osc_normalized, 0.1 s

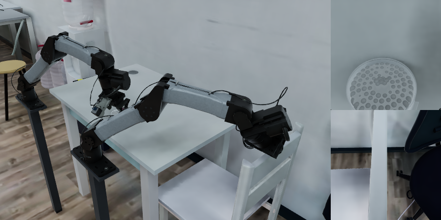R 400 -767 132, 76 -3 -65, -1 -100 3, 58. L 232 -118 58, 26 8 -96, -23 97 2, 88. Camera -368 -1109 696, 58 65 -49, 74 -67 0

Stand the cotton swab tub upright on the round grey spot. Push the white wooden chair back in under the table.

[0.059, 0.012, -0.061, -0.048, 0.068, -0.008, -0.24, 0.029, 0.006, -0.059, -0.008, -0.008, 0.003, -0.90]
